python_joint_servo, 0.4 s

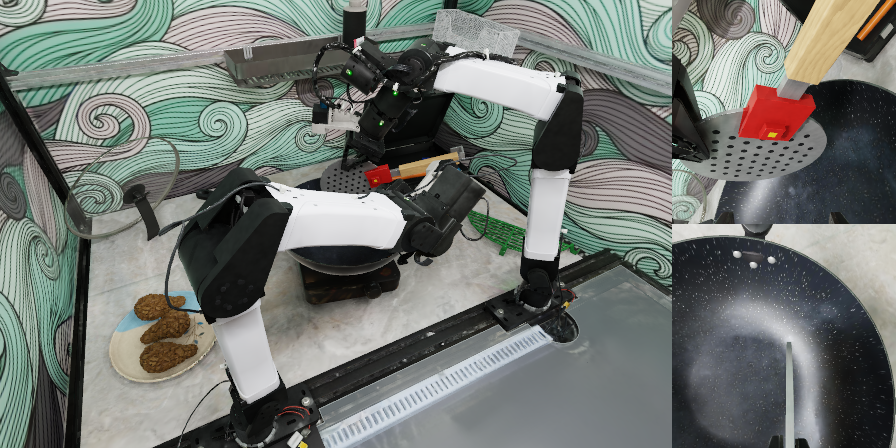R joints 42 103 110 -69 -6 -21, 309 -10 264, 31 39 -87, 89 -45 11, 4. L joints -83 89 64 -18 -66 11, 194 -45 244, 94 -20 -27, -34 -58 -74, 43. Camera -291 292 665, 70 -32 -64, -42 -91 -1
right.servo_j([0.730, 1.791, 1.924, -1.209, -0.098, -0.363])
right.gripper.move(0.004)
left.servo_j([-1.457, 1.553, 1.118, -0.308, -1.158, 0.198])
left.gripper.move(0.043)

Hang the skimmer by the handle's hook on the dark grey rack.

right.servo_j([0.740, 1.791, 1.935, -1.263, -0.120, -0.376])
right.gripper.move(0.000)
left.servo_j([-1.493, 1.614, 1.010, 0.279, -1.231, 0.710])
